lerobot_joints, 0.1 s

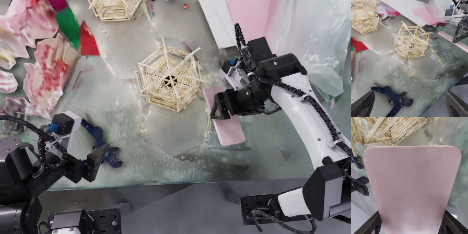R joints 13 97 77 -73 -27 1, 268 -142 142, -15 44 -89, 15 -88 -46, 79. L joints 2 45 58 -59 33 20, 210 194 276, 60 -53 -60, -58 -81 13, 94. Camera 97 9 948, 21 -2 -98, -9 -100 0
{"right_j1.pos": 12.6, "right_j2.pos": 97.0, "right_j3.pos": 76.6, "right_j4.pos": -72.6, "right_j5.pos": -27.2, "right_j6.pos": 1.2, "right_grip.pos": 84, "left_j1.pos": 1.6, "left_j2.pos": 44.5, "left_j3.pos": 57.6, "left_j4.pos": -58.8, "left_j5.pos": 33.0, "left_j6.pos": 19.7, "left_grip.pos": 100}

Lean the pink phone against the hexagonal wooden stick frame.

{"right_j1.pos": 15.6, "right_j2.pos": 94.3, "right_j3.pos": 81.2, "right_j4.pos": -77.2, "right_j5.pos": -39.6, "right_j6.pos": 28.4, "right_grip.pos": 40, "left_j1.pos": -3.0, "left_j2.pos": 40.1, "left_j3.pos": 52.7, "left_j4.pos": -50.8, "left_j5.pos": 39.1, "left_j6.pos": 20.1, "left_grip.pos": 100}
